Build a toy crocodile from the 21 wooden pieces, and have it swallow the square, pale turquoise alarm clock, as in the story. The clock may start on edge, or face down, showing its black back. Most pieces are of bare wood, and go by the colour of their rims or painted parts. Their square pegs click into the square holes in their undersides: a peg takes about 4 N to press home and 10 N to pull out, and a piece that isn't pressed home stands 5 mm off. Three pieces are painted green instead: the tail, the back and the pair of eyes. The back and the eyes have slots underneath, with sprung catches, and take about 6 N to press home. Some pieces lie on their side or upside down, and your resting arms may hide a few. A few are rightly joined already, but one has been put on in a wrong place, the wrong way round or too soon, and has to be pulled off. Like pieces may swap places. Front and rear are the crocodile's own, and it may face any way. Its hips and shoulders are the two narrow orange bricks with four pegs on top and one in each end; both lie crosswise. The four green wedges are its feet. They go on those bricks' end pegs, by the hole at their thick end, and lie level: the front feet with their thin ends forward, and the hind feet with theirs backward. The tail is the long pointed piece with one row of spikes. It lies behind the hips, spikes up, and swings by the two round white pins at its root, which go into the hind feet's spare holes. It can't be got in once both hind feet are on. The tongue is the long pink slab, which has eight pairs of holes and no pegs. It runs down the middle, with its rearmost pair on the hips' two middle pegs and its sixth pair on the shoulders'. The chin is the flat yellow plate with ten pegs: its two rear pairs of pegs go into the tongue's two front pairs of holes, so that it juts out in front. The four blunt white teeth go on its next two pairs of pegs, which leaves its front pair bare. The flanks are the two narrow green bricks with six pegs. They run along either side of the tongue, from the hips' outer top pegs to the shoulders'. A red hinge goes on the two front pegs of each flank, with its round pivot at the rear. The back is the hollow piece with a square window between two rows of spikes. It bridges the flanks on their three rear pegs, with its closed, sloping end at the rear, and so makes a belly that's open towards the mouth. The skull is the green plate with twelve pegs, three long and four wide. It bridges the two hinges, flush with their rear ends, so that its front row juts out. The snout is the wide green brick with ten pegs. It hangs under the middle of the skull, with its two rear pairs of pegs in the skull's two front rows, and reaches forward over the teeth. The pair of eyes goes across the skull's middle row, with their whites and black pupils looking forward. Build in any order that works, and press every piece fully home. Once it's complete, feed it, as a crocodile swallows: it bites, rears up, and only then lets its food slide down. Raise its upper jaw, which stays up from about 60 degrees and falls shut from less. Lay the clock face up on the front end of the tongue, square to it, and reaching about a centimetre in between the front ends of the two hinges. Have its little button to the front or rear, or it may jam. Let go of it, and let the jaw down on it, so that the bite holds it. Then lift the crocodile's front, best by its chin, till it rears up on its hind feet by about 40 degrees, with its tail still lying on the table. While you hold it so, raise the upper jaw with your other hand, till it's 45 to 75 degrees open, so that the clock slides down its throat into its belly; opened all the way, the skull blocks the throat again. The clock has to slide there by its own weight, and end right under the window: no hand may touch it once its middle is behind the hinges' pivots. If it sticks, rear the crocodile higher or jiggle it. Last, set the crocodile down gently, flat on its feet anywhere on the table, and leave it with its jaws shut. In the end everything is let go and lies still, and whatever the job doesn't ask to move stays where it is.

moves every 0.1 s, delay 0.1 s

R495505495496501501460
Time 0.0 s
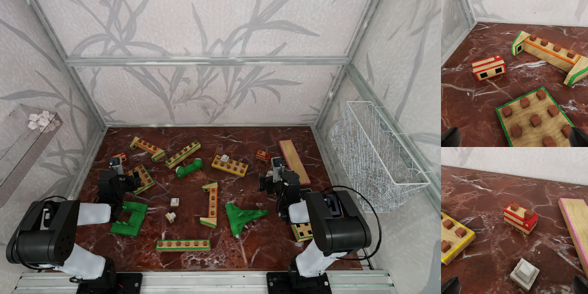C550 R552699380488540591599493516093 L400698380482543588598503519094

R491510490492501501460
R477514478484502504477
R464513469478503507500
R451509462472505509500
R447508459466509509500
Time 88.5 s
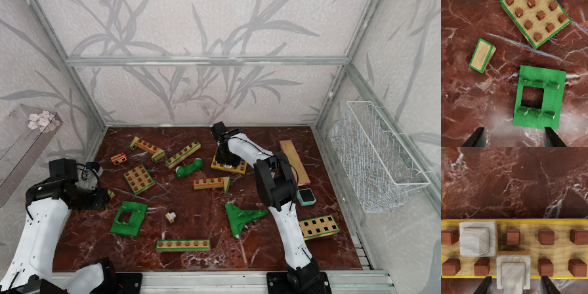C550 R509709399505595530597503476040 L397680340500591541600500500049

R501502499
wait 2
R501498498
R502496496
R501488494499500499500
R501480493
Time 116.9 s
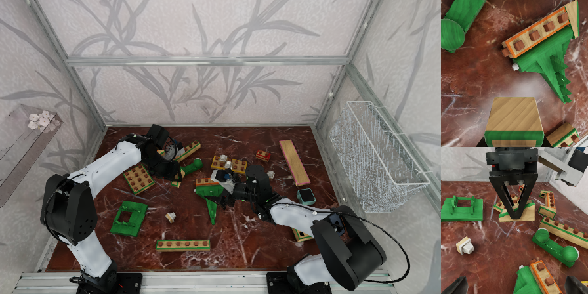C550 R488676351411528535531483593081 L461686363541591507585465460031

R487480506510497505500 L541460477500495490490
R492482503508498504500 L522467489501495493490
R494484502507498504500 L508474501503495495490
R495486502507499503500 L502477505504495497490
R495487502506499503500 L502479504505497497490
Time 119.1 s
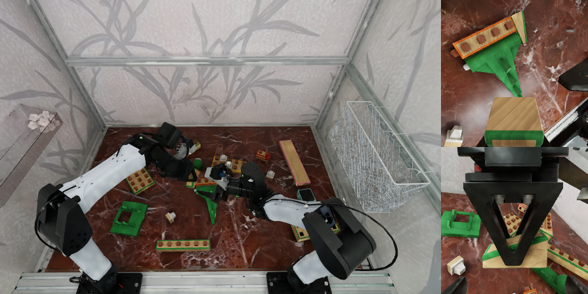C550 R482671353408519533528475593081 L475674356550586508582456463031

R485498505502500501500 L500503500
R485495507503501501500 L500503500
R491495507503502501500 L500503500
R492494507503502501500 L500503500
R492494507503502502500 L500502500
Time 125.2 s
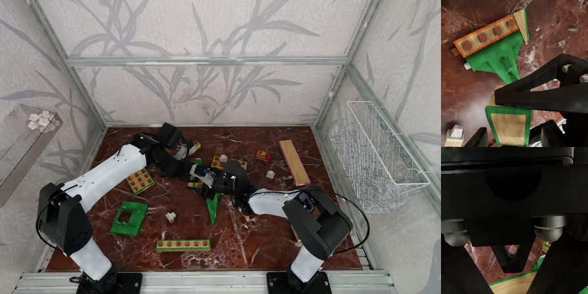C550 R471676357409524535530480593062 L474675356549587508583457464046

R497489498506497504490 L496491500
R498492498504498502490 L492484498
R499496499503499501490 L489476497
L485469497
L484465496
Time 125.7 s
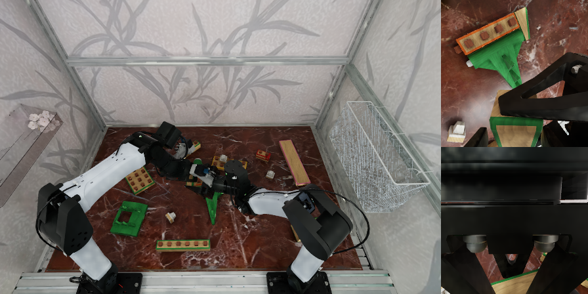C550 R470672357408519533528477593062 L473673356548587507583457464046

R501510499497501496490 L486470493
R501518497494501493490 L488476491
R502530494490502486490 L483480490500500500500
R503538493486503480490 L476480491502499500500
R502535492487503478490 L466486491505496501500
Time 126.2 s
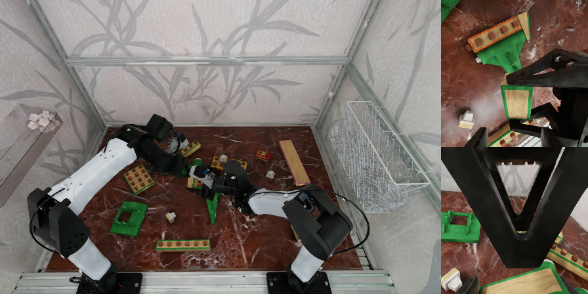C550 R471677355409526532527479594062 L467666356547588509584458465046

R502526494489503479490 L459493489507495503500
R503521496491503480490 L454504487507494505500
R504515497493503485490 L468505494506496504500
R504514497494502485490 L469506497507495505500
R504515496494501485490 L468507497508495506500
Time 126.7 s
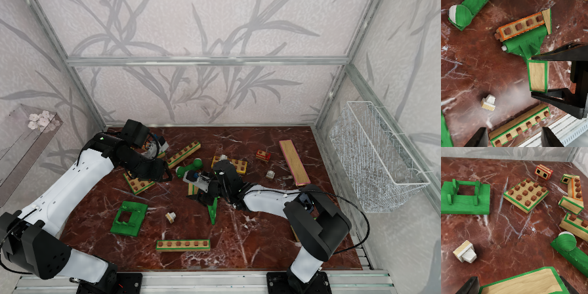C550 R470686353417548528524485596062 L452665352543588518588463469046

R503514496493501483490 L459510494508493507500
R503513497494501486490 L467504496507494505500
R504518496494501484490 L467504497508494506500
R506521495493500483490 L465507497507494507500
R505521495493500481490 L458511493507492509500
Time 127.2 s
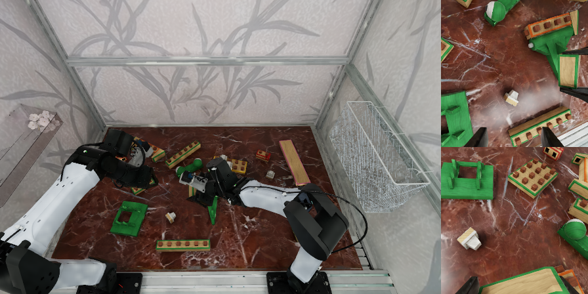C550 R470689352424561524521488597062 L439669349535590527593472475046

R505515496494500485490 L467506495506494508500
R505515494494500484490 L468505496506494508500
R506517493494499483490 L465507496506494508500
R505518493494498481490 L457511493505491510500
R506515494495499484490 L468507494504494508500
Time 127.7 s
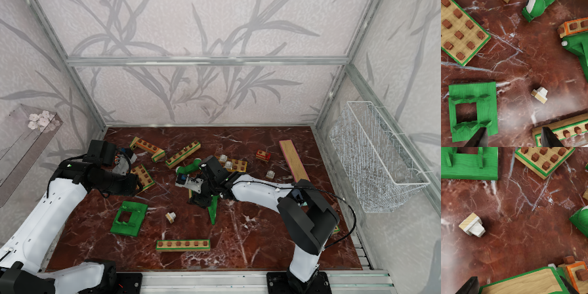C550 R470693351434573518517490598062 L425673346523591536597482484046

R508516493495499484490 L469506495504495508500
R509517492494498482490 L466508495503495508500
R507518492494497481490 L457512491502494509500
R507514493495498484490 L470508493502496507500
R510515491495498484490 L471507494502498506500
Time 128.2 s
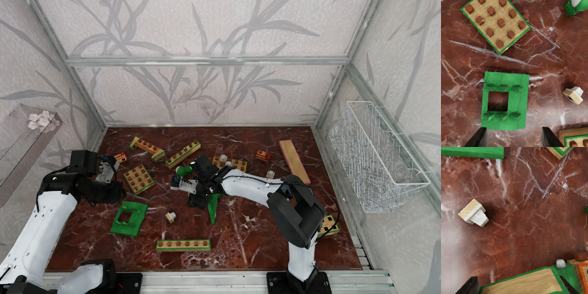C550 R469698350446583513512493599062 L410677342510591539600491495046

R511515491494498483490 L469507495502498506500
R508515492495497482490 L464509494502497507500
R508514492495497484490 L470507495502499506500
R507518491495496482490 L484503498502501504500
R505519492495495482490 L493500501502502503500
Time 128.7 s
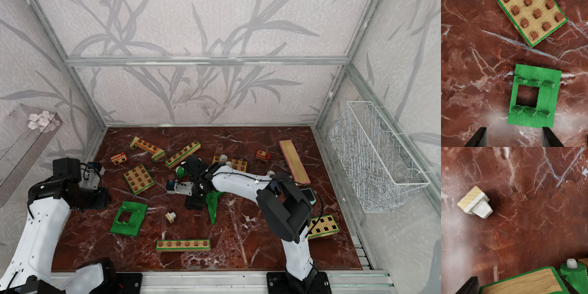C550 R469702348458590507508496600062 L398680340501592540600498502046

R503519493496495483490 L499499502502503501500
R507518492496496486490
R511515492497498489490
R512512494497499491490
R510511496498500492490
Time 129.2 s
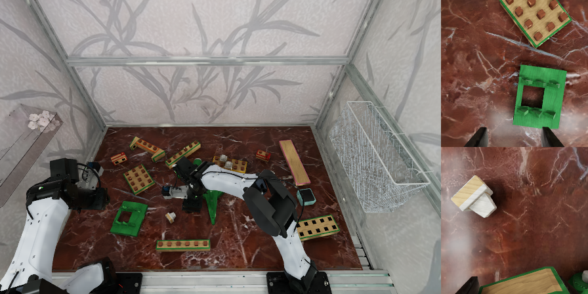C550 R467708347468595502502498600062 L397680340500591541600500500046

R509513496498500493490
R508514495498500493490
R508511495498499494490
R507509495498499494490
R507508495498499494490
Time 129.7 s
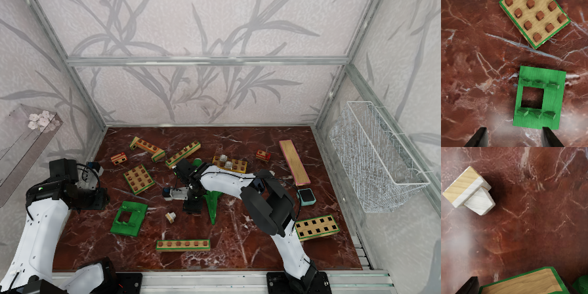C550 R468711347470595502502499600062 L397680340500591542600500499046

R507507495498500494490
R507505496499500495490
R507504496499500495490
R506503496499500496490
R505503497499500496490
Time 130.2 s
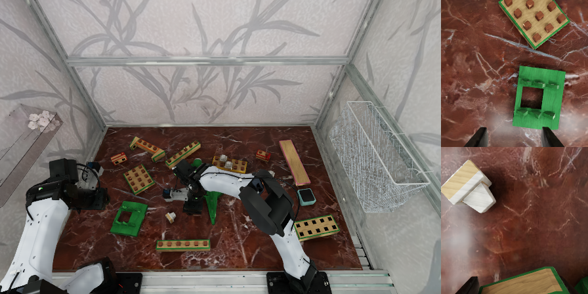C550 R468712347472596501502499600062 L397680340501591542600500499046

R503501498
hold
hold
hold
hold
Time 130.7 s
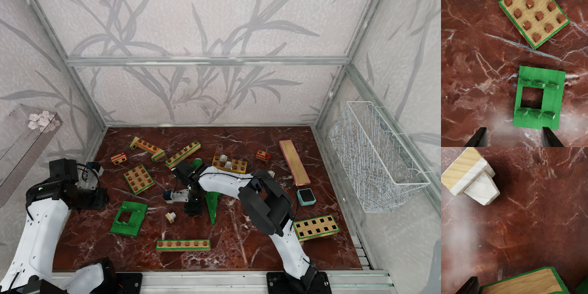C550 R470713346476597500501500600062 L397680340501591542600500499046

hold
R499501501
R499503501
R498507501500501502490
R497510501
R498511500
R500514498
R501516497
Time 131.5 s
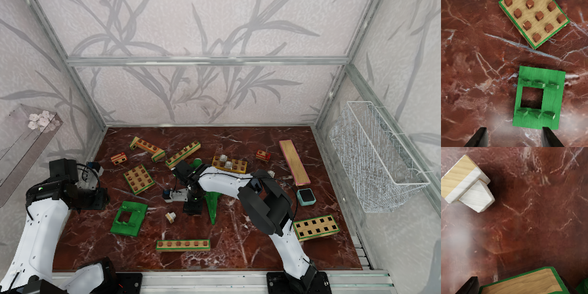C550 R468713347474596502501499600062 L397680340501591542600500499046

R501515497
R501514497499501500490
R501513497
R501512497
R502511497
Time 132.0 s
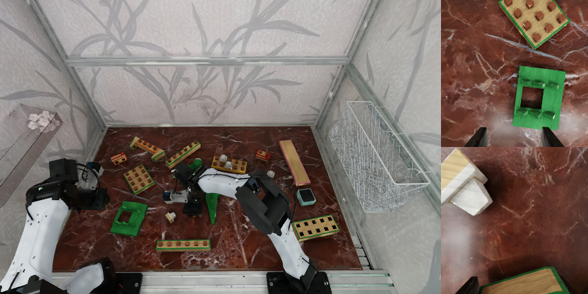C550 R468716347473596502501499600062 L397680340501591542600500499046

R503510497
R503509496
R503508496499502500520
R503508496499502500520
R503506497499501500518
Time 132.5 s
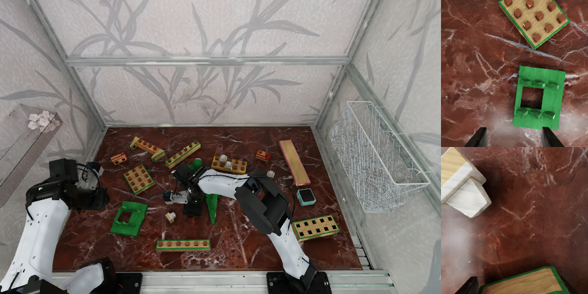C550 R468717347473596502502499600072 L397680340501591542600500499046

hold
hold
hold
hold
hold
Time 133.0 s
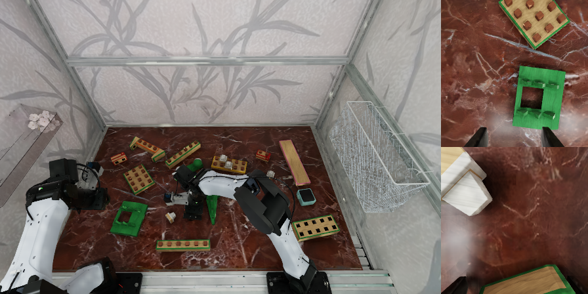C550 R468718346473596502502499600081 L397680340501591542600500499046

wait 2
R501497499 L506502501500502500538
R502495498499500499500 L512503502500505500538
R504487498 L530507505501514500521
R506480497 L545510508501523500500
R510464499499503500500 L559514510502534499500
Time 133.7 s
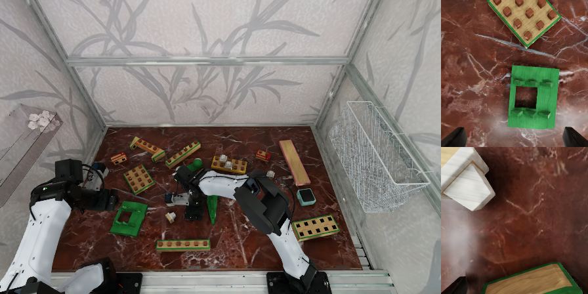C550 R470719345475597500502500600081 L402682340505591541600499490084

R512449501501505502500 L565515511502541498500
R526437503503513504500 L568517512503547498500
R540433506505520506500 L568517511503550497500
R560450504504528505500 L567516510504552496500
R571469502503532503500 L567515510505553496500
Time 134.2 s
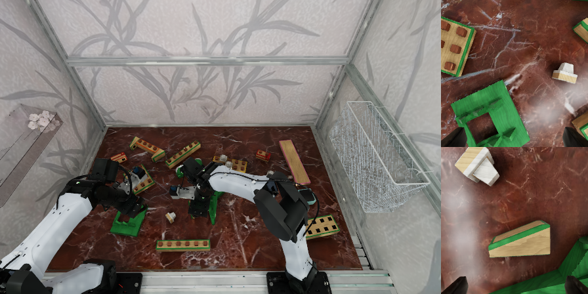C550 R478703345472596505514499599081 L427689342526591531580497440084

R577486500502536502500 L570514510506553495500
R575491501503537502500 L573511511508554493500
R573486502505539502500 L573506514509550492500
R571480504506540503500 L571505514509546491500
R571476504506540503500 L560507510507536492500
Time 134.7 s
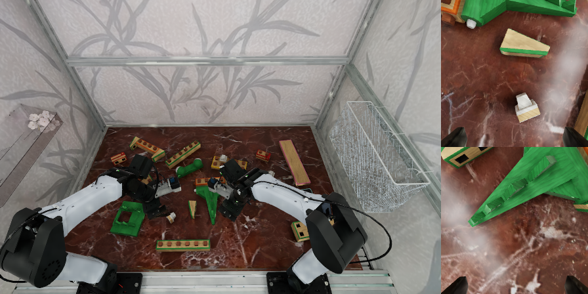C550 R510698341476596516556500583081 L451698344543590509529495404084

R573476501505541502500 L548510506505527494500
R575478498504540501500 L532510503503517495500
R575479494503538501500 L522508503502510496500
R575480493502536501500 L515502503502506496500
R574480493502534501500 L512500502501504496500
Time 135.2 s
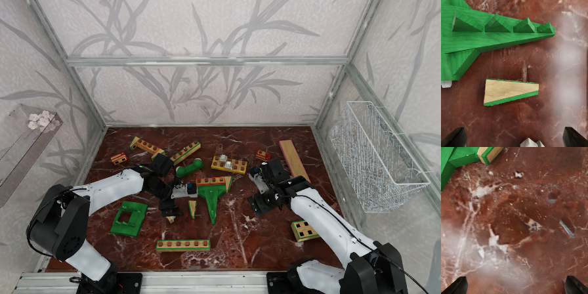C550 R538689341484593533590501543081 L464703345547588501504499400084

R569481493502529500500 L510499500500504497500
R563482492502525500500 L509500498499504498500
R552483494502517499500 L508500497499504498500
R542481498504511499500 L508500497499504498500
R527481501505504499500 L508500498499503498500
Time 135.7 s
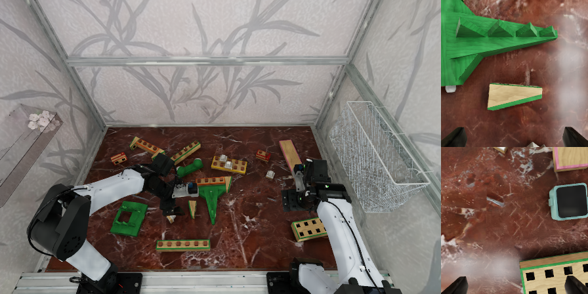C550 R566685339498593538600501502081 L465703346548587501502500400084

R517482502505501499500 L506499500
R508485503504498498500 L504498501
R503487503504497498500 L502498501
R502488504504497498500
R502489503504498498500
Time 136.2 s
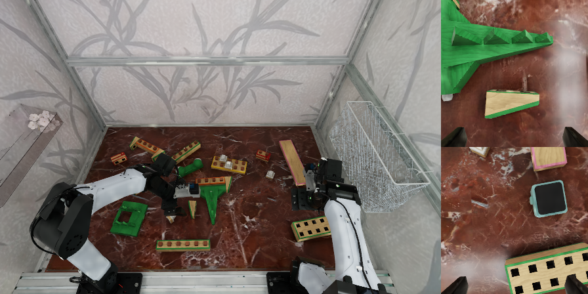C550 R571683338500592539600501497081 L467703345550587499500499400084

R502489503503498498500
R502489503503498499500
R502489503503499499500
R501493502
R500497501
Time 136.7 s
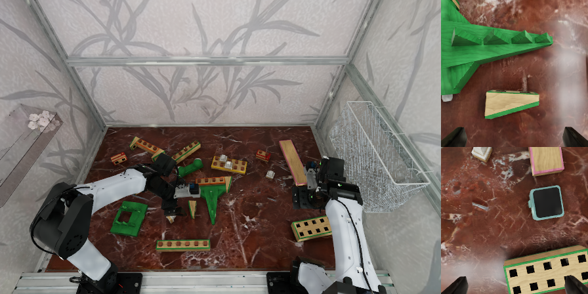C550 R572680339500591541600501498081 L467703345550587499500499400084

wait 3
L501504501
L503508501500501500500
L507515502500502500500
L509522502500504500500
L507519501500503500500
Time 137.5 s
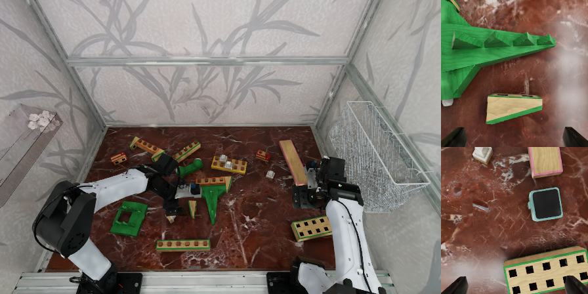C550 R572680339500591541600500499081 L468705346550586499498500400084

L506518500
L505516499
L504518497
L501518495
L499517495
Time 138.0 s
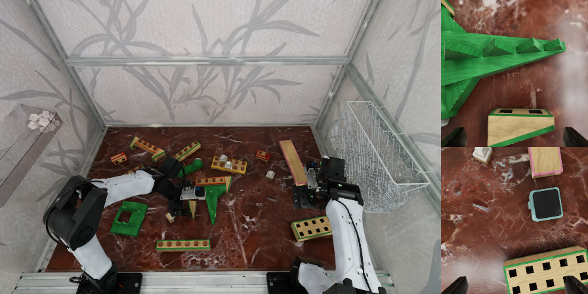C550 R572680339500591541600500499081 L472710347551586499495502400084

L499515495
L499517495
L499516494497499501500
L498515494497498502500
L497514494497498502500
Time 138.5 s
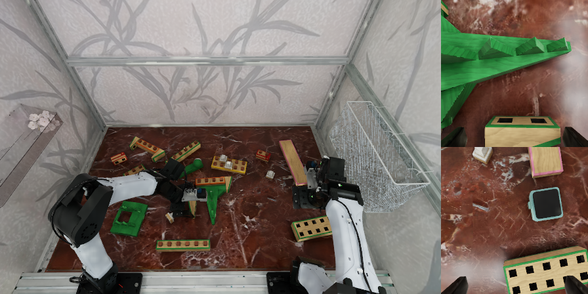C550 R572680339500591541600500499081 L473713348552586500494503400084

L497512494497498502500
L496512494497498502500
L495512494497498502500
L494511493497498502500
L494511493496498502500
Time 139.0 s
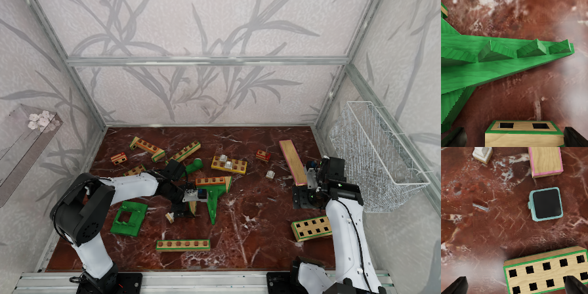C550 R572680339500591541600500499081 L474714348552585500494504400084

L494510493496498502500
L495508495497498502460
L497504497498499501460
L498501499499499501460
L498500500500500501460
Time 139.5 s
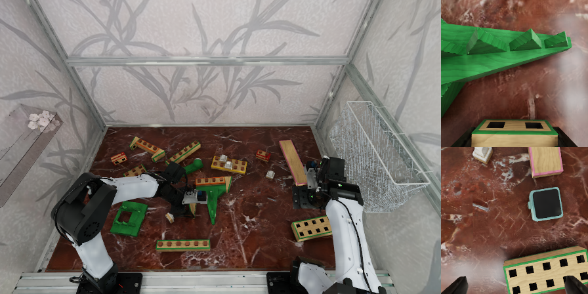C550 R572680339500591541600500499081 L473716346551586498496501400063

L498500500500500501460
L498500500500500501460
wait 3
R494501505501502502500 L498498498499500501490
R489502509501503504500 L497495497
R473508519499511513500 L497488496498500502490
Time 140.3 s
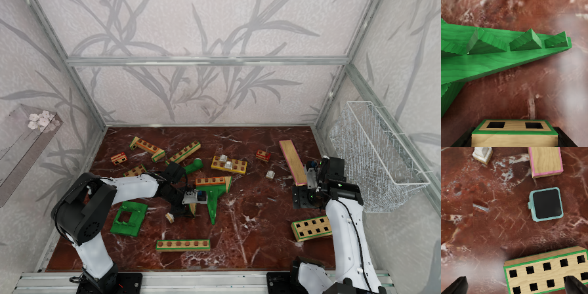C550 R571680340500591541600501498081 L473716346551586498496501400063

R460513527496518521500 L496479495
R448517533491528530500 L493466505498499502490
R443516537487537535500 L492453517499497500490
R443515536482543536500 L492448539503496498490
R444514535478546536500 L487451550504495497490
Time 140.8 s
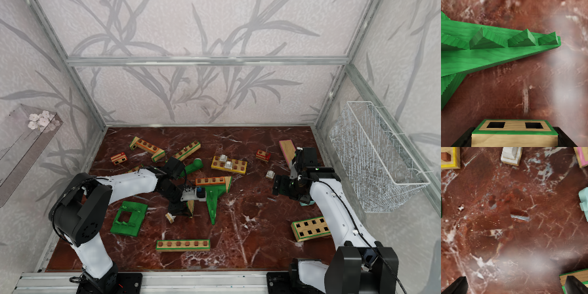C550 R556686349485593534595523480081 L471712345547588494497495400063

R446514531473548533500 L484469555504496498490
R447514529469548530500 L484490556502496498490
R445515528465547526500 L486517542
R445516527461546523500 L489531530499499499490
R446518526461543518500 L497529517
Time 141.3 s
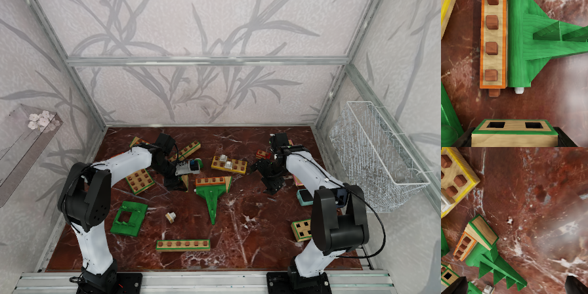C550 R533694365461591516553536423081 L464705369548588502509498400063

R447519523460540514500 L504523513503502497490
R456519515466533509500 L506510511505503496490
R465520509471527505500 L505504508504503496490
R480519498479518502500 L504499506504503496490
R491518493485511500500 L504498505503502496490
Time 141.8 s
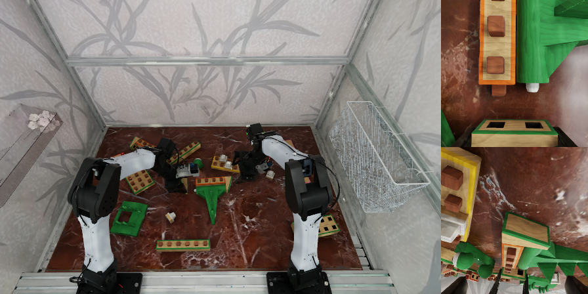C550 R514701378450586503514511402081 L463713372547588502509497400063

R498514490490507499500 L504498504503502497490
R500510491493504499500 L504498503502502497490
R501510491494502499500 L503499502501502497490
R501510490494501499500 L502499501
R501510489494501499500
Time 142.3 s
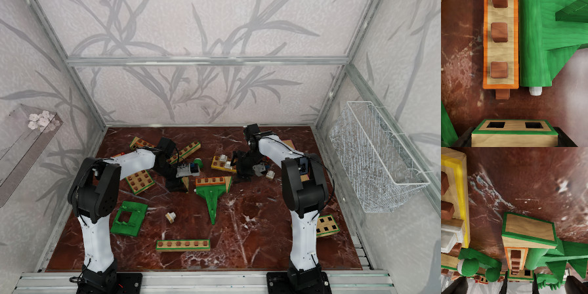C550 R512702379449586502506506400081 L464712373549587503507499400063

R501510489494501498500
R502510489494500498500
R502509491495500498500
R502506493496500499500
R502503495
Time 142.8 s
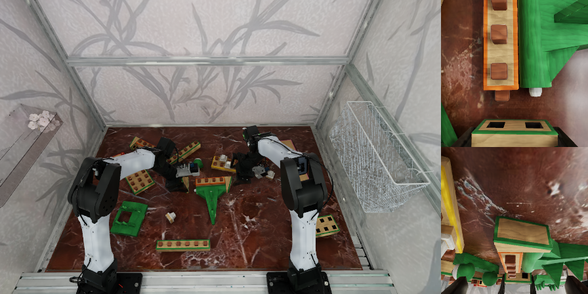C550 R512704377449586499506502400081 L464712373550586502506499400063

R501501498
hold
hold
hold
R498504501 L501502501501504501490
R497508501 L503504501501508501490
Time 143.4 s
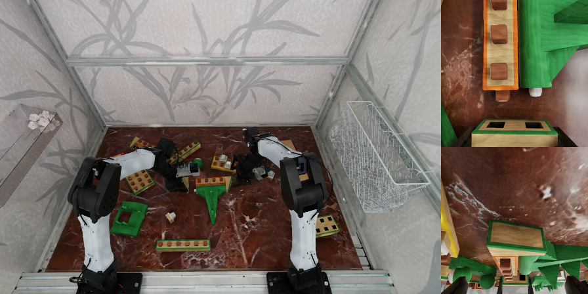C550 R512705376450587497506500400081 L464712373550586502506499400063

R493516501 L505506502501512501490
R490521502501499501500 L506505502501515501490
R491516504 L505501500501512500490
R491514506 L504499497500508500490
R492511507503500501500 L502499495500504500490
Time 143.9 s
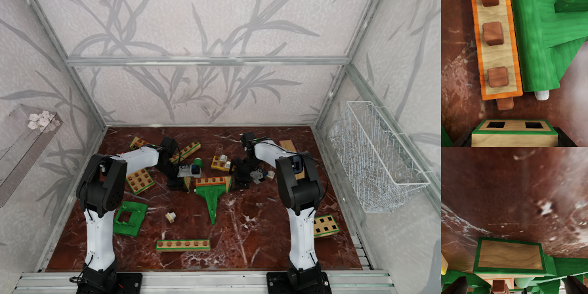C550 R511711375450587495507498400081 L465716374549587498494501400063

R492512506 L502499497
R493510504 L502499497
R494509504 L502501497
R495507505 L502502496
R495507505 L502504496
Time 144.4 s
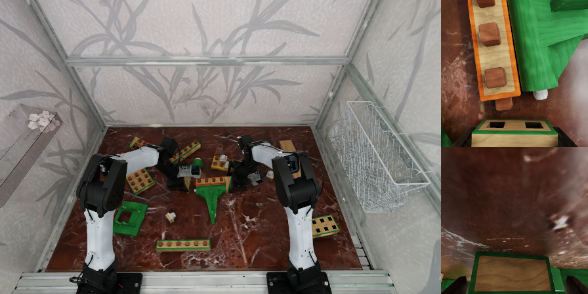C550 R509715375450587495507498400081 L465716374549587497492501400063

R496507504 L502505496
R496506503 L502504496
R496505504 L502504497
R497504504 L501503497
R497503504 L501503497
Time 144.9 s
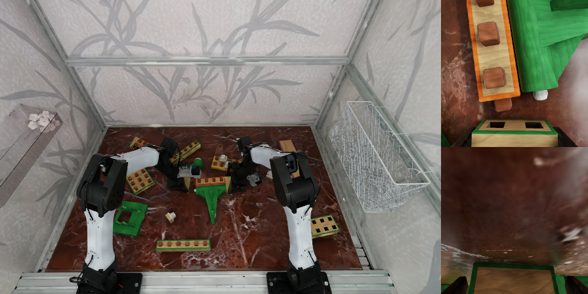C550 R508717375450586495507499400081 L465716374549587497492501400063

R498502503 L501503497
R498502503 L501503497
R498501503 L500503497
R498501503 L500503498
R499500503501500500460 L500503498
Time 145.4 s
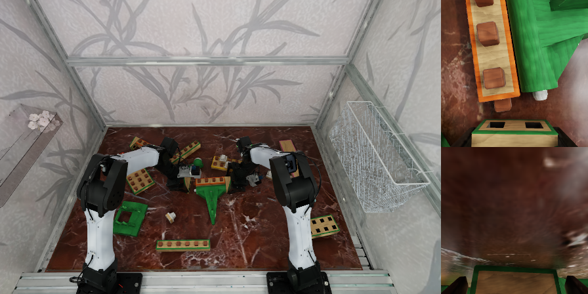C550 R508718376450586496507499400081 L465716374549587497492501400063

R500500502501500500460 L500503498
R500500502501500500460 L500503498
R500501502501500500460 L500503498
R500501501501500500460 L500502498
R500501501501500500460 L500503498
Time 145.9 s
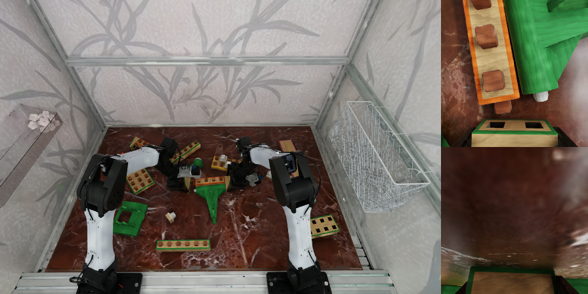C550 R507718376450586496507499400063 L465716374550587497492501400063

L500502498
L500502498
L499502498
L499502498
L500502498
L500502498
L499502498
L499502498
L500502498
L500502498
L499502498
L501500499
L502497500
L504498500
L506499501
L508499501
L510500501
L511499501
L512498502500499499490
L509498502
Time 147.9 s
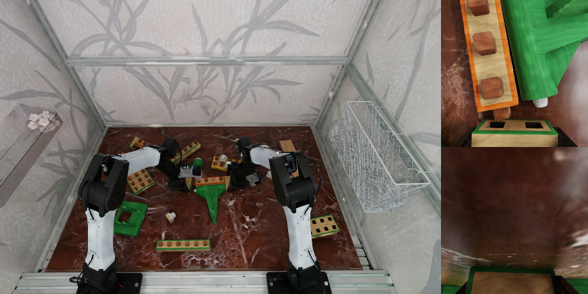C550 R507718376449586496507499400063 L466716374550587496491501400063

L507498503
L506498500499500500490
L505498498498501500490
L505497495496502500490
L506497493495502500490
L505497492495503499490
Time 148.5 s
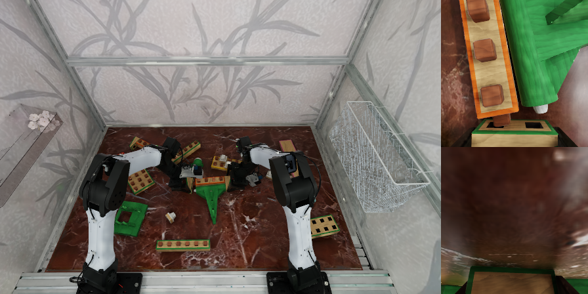C550 R507718376449586496507499400063 L468716374551586496491500400063

L505497489494503499490
L504497489495503500490
L504497490495502500490
L504497490495502500490
L504497490495502500490
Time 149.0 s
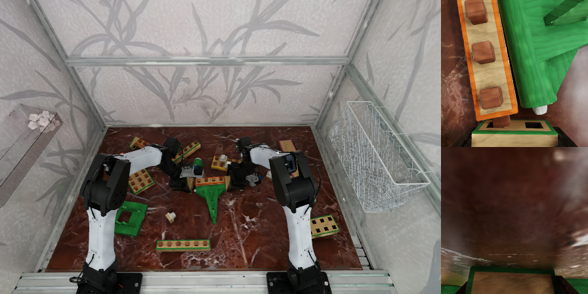C550 R507718376449586496507499400063 L468716374551586494490499401063

L506497490496498499490
L508497491497495499490
L509497492499491499490
L511497492500487499490
L512496493500486499490
L514496495500486499490
L513496498500490499490
